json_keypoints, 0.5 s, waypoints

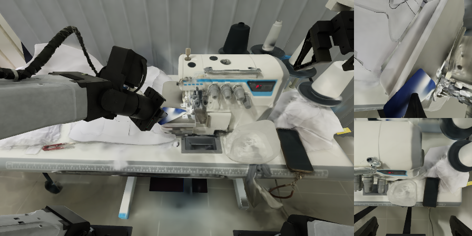R 274 -269 307, 47 1 -88, 1 -100 -1, 93. L 311 58 125, 49 -45 -75, 49 -57 66, 0. Camera -9 4 468, 66 3 -75, 3 -100 -2
{"right": {"points": [217.7, -270.9, 412.5, 273.3, -212.7, 307.0, 275.0, -325.8, 306.2]}, "left": {"points": [251.9, 112.2, 214.1, 315.6, 52.3, 131.3, 305.9, 63.7, 118.0]}}

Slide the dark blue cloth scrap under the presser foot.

{"left": {"points": [250.3, 90.1, 211.2, 313.2, 31.0, 127.2, 303.3, 42.5, 114.1]}}
